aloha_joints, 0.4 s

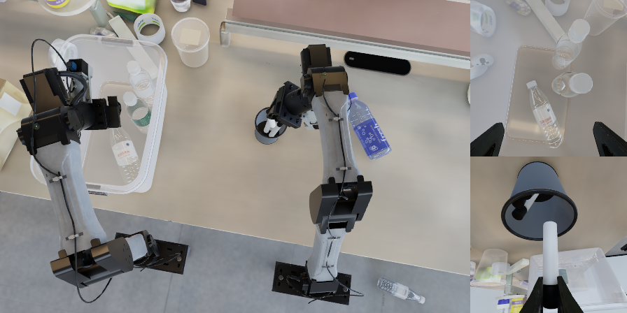R joints 14 126 124 -83 -31 110, 407 -40 172, -5 52 -85, -99 5 9, 15. L joints 29 83 90 -69 12 14, 313 363 265, 51 4 -86, 19 -98 7, 92. Camera 60 -4 1064, 24 4 -97, 17 -98 0
[0.508, 1.454, 1.579, -1.200, 0.214, 0.247, 0.99, 0.242, 2.197, 2.170, -1.455, -0.541, 1.914, 0.16]

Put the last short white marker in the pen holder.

[0.508, 1.454, 1.579, -1.200, 0.214, 0.247, 1.00, 0.241, 2.182, 2.175, -1.454, -0.571, 1.928, 0.00]
